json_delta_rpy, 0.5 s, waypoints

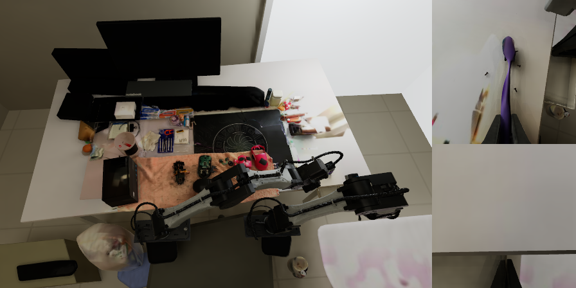R 130 -557 -52, 60 4 -80, 6 -100 -1, 2. L 183 -412 22, 25 -63 -73, -94 -33 -4, 11. Camera -148 12 968, 48 -2 -88, -4 -100 0

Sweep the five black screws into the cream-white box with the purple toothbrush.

{"right": {"position": {"x": 0.0, "y": 0.0, "z": -0.1}, "grip": 0.00}, "left": {"position": {"x": -43.9, "y": -6.3, "z": -9.9}, "rotation": {"roll": 1.3, "pitch": 1.3, "yaw": -6.3}, "grip": 0.00}}
